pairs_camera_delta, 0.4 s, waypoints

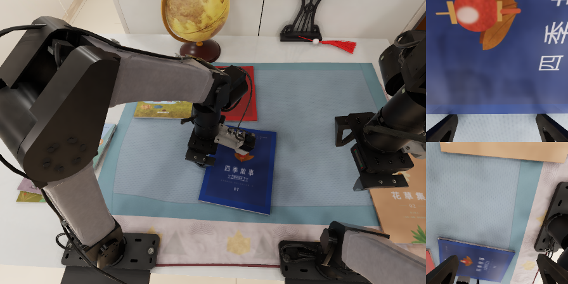R 265 42 439, 2 52 86, 5 85 -52, 92. L -16 19 610, -2 51 86, -23 84 -50, 91. Camera 545, -2 -51 -86

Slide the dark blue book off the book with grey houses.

R: position x=+0 y=+0 z=+0 grip=+1 | L: position x=+66 y=+1 z=-6 rotation rx=-1.2 ry=+4.7 rz=+3.4 grip=+1
